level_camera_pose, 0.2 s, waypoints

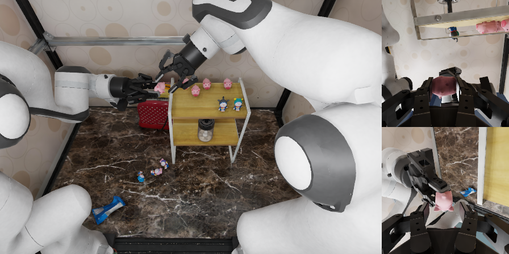R -83 443 558, -71 66 -25, 70 70 -14, 48. L -117 469 561, 98 -9 -18, 17 -9 98, 35. Camera 892, 0 77 64, 100 0 0
R479611390429566475570570486048 L471617390598491482517491598035

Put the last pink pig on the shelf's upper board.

R477613389429566475570570486048 L471617390598491482517491598000
